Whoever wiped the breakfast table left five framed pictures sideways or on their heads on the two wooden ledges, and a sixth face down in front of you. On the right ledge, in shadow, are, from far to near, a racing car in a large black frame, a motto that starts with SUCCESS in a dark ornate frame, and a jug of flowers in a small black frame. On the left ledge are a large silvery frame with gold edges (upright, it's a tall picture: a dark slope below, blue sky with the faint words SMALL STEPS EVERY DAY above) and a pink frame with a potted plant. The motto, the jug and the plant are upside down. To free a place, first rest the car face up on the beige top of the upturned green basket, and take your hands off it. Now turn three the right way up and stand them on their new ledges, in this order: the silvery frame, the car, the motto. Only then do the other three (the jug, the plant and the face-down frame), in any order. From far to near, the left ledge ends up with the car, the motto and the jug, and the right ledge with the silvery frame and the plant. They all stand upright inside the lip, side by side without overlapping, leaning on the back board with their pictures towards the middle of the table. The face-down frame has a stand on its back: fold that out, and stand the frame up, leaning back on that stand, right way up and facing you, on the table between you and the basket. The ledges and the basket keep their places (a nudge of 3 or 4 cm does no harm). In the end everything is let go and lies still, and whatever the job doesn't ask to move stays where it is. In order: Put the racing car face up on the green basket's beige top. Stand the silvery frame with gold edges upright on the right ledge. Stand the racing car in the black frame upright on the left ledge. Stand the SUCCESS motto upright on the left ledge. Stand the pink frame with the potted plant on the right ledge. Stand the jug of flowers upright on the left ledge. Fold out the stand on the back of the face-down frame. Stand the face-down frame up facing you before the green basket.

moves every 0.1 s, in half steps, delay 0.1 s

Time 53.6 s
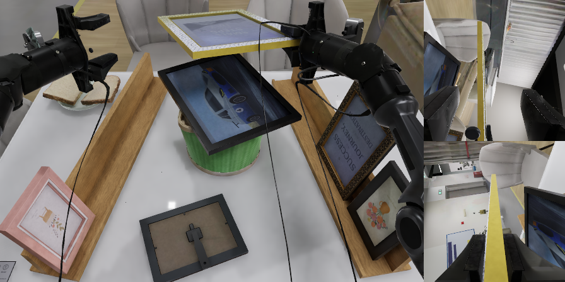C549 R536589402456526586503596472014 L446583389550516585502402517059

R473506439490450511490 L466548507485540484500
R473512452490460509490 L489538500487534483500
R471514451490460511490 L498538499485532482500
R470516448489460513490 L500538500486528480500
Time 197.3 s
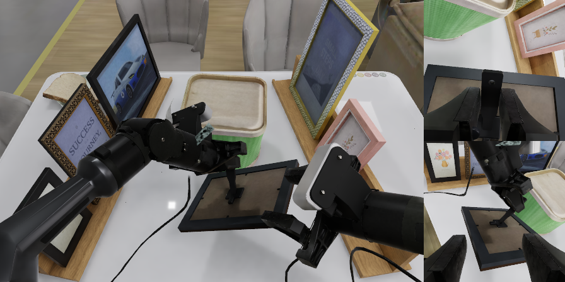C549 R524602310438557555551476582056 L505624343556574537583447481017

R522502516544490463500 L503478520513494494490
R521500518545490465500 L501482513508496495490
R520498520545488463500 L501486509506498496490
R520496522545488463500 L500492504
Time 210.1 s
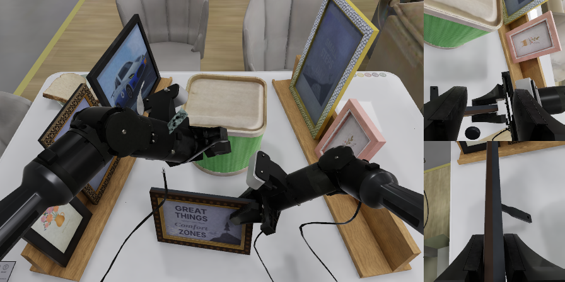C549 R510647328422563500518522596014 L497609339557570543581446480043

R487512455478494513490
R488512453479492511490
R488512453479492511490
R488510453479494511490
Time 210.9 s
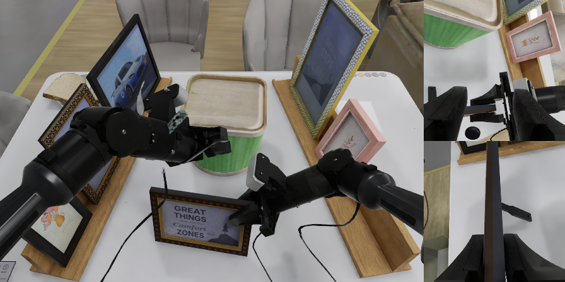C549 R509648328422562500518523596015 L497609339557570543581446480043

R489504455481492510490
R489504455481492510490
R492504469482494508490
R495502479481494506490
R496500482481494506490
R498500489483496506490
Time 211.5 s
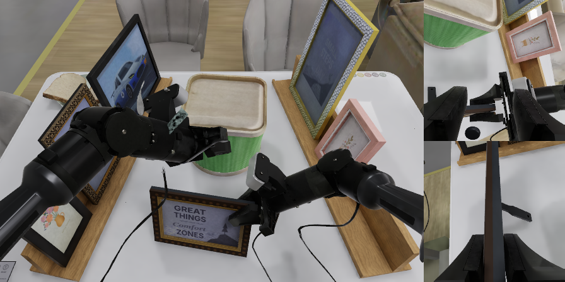C549 R509648329422562499518525595015 L497609339557570543581446480043

R500500489485496505490
R501502492488496504490
R501500496488498504490
R502500494490498505490
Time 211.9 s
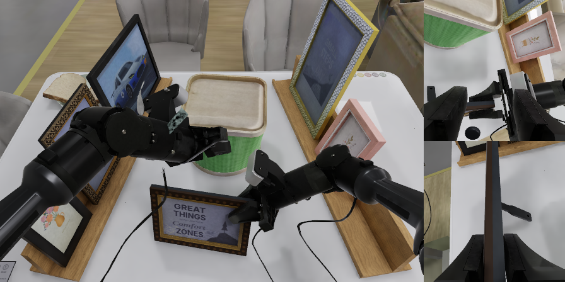C549 R509648330422562497518527595015 L497609339557570543581446480043

R501502496490498505490
R503502499490500503490
R503502497490500503490
R503502492492500504490
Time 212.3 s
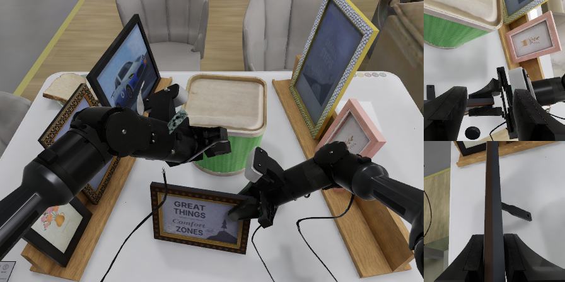C549 R509648331422562496518529594015 L497609339557570543581446480043

R503502491492498504540
R503502491492498504540
R502498488492498505540
R491476479491496512527
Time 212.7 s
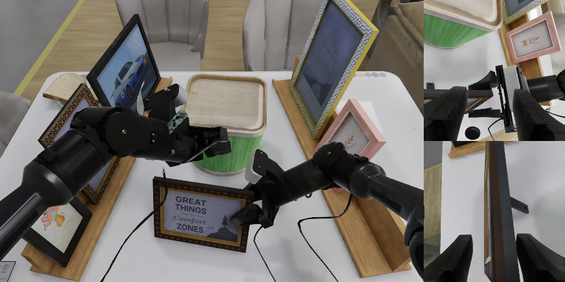C549 R511653333425566497521527594057 L497609339557570543581446480043

R487472476493496514513
R489474477493496512505
R492480482495496509500
R495486490498496506500
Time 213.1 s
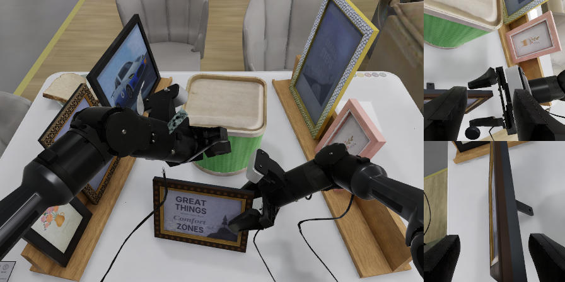C549 R510651331422562495519531593070 L497609339557570543581446480043

R498494495
hold
hold
hold
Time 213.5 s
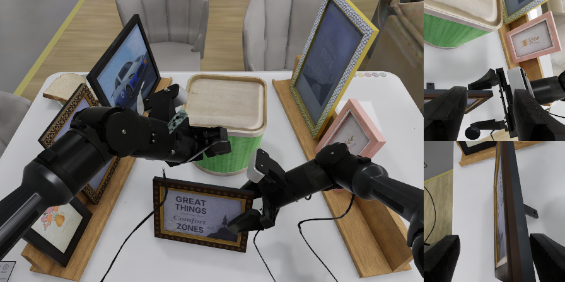C549 R510649330421561494517532593070 L497609339557570543581446480043

hold
R514508497
R528516493503498499500
R548532486
R563540480
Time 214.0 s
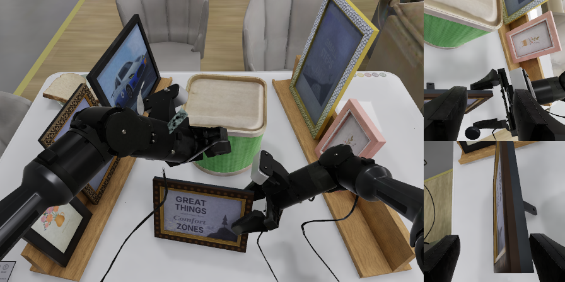C549 R512651330421561494517531593070 L497609339557570543581446480043

R549532484
R551534483498498495500
R554540480496498492500
R551538478496496492500
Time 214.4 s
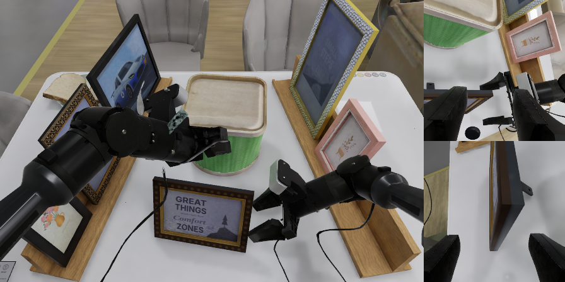C549 R522656328422562495519531593070 L497609339557570543581446480043

R548524496501502492500
R542508513505508493500
R534502519505510493500
R532504518505510491500
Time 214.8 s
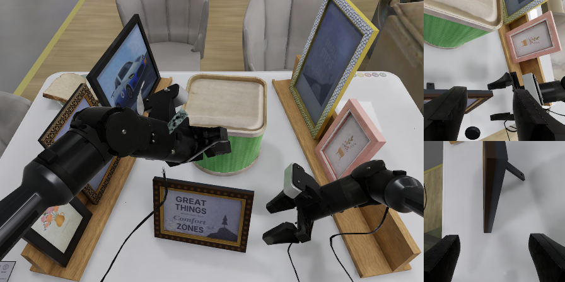C549 R529657329423564500523528593070 L497609339557570543581446480043

R528504517505510491500
R526506516505508493500
R523508513503508492500
R519510507502506494500
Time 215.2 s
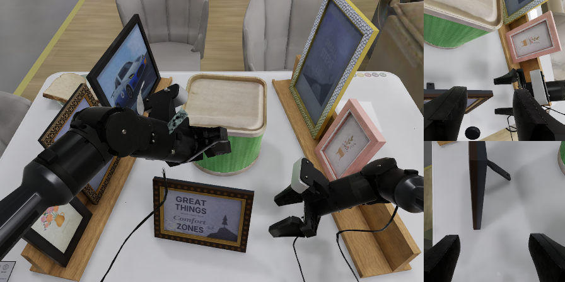C549 R532656332424565506528524593070 L497609339557570543581446480043

R517508506502504494500
R519508507502504494500
R518508509502506494500
R518508509502506494500
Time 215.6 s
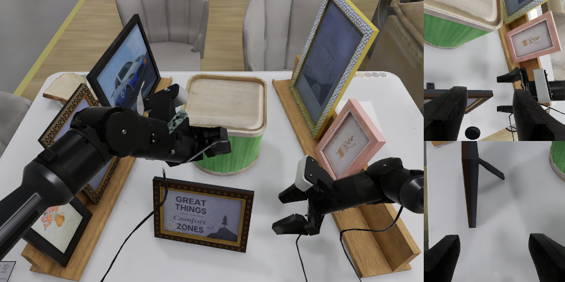C549 R534655333425566509531522593070 L497609339557570543581446480043

R512510507500504494500
R509512503
R506512500
R506512500
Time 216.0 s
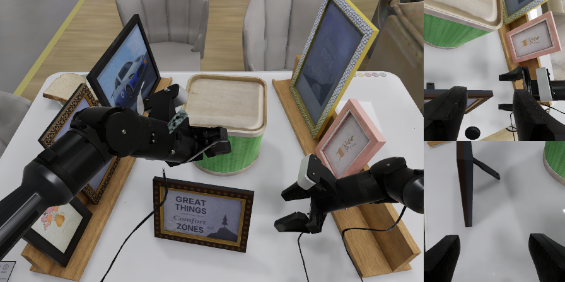C549 R535655334426566511532521592070 L497609339557570543581446480043

R506512500
R506514500
R504512500
R503510499
R503508499
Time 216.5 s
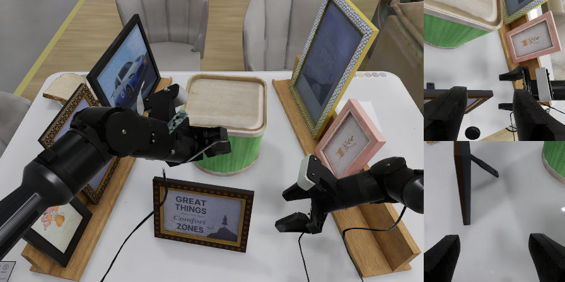C549 R536655335427567512533520592070 L497609339557570543581446480043

R501506498
R500504500
R500504500
hold
hold
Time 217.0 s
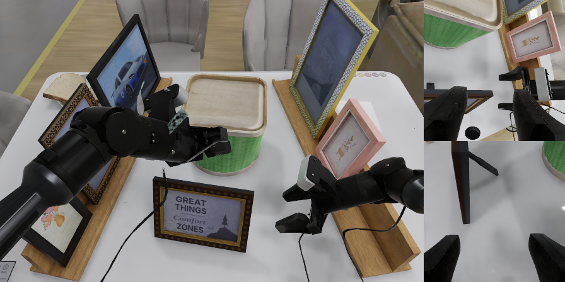C549 R536656334427568511533520592070 L497609339557570543581446480043

hold
hold
hold
hold
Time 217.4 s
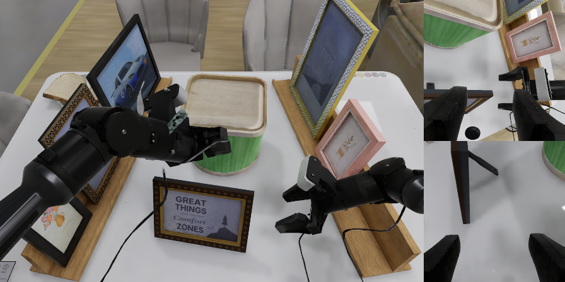C549 R536656334427568511533521592070 L497609339557570543581446480043

hold
hold
hold
hold
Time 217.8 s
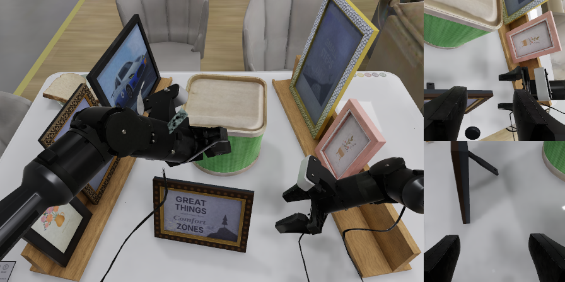C549 R536656334427568511533521592070 L497609339557570543581446480043

hold
hold
hold
hold
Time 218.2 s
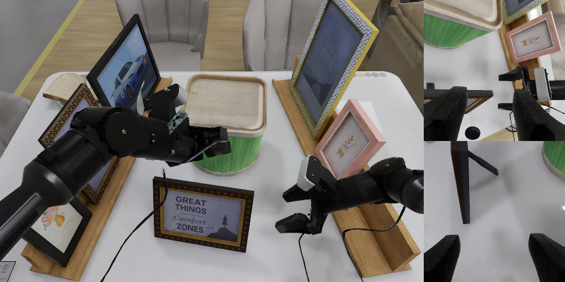C549 R536656334427568511533521592070 L497609339557570543581446480043

done
